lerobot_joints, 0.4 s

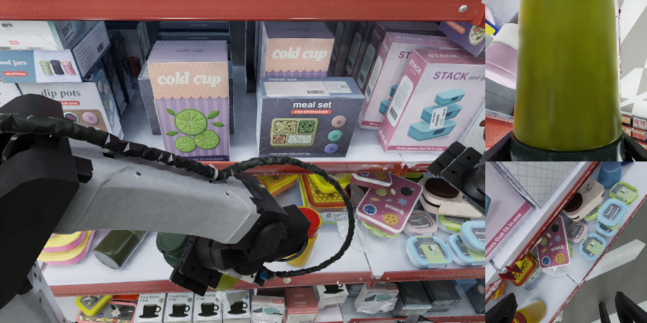R joints -36 66 45 -27 -2 19, 268 -414 360, 57 -37 -74, -73 -64 -25, 93. L joints -63 98 57 -64 -40 40, 202 77 280, 48 48 -74, -86 40 -31, 89. Camera -86 3 757, 73 -3 -68, -3 -100 1
{"right_j1.pos": -35.9, "right_j2.pos": 65.9, "right_j3.pos": 44.8, "right_j4.pos": -26.6, "right_j5.pos": -1.8, "right_j6.pos": 19.5, "right_grip.pos": 100, "left_j1.pos": -62.6, "left_j2.pos": 98.5, "left_j3.pos": 57.2, "left_j4.pos": -64.1, "left_j5.pos": -40.2, "left_j6.pos": 40.4, "left_grip.pos": 96}

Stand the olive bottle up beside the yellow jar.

{"right_j1.pos": -35.9, "right_j2.pos": 65.9, "right_j3.pos": 44.8, "right_j4.pos": -26.6, "right_j5.pos": -1.8, "right_j6.pos": 19.5, "right_grip.pos": 100, "left_j1.pos": -65.3, "left_j2.pos": 108.2, "left_j3.pos": 66.7, "left_j4.pos": -62.1, "left_j5.pos": -48.1, "left_j6.pos": 54.0, "left_grip.pos": 73}
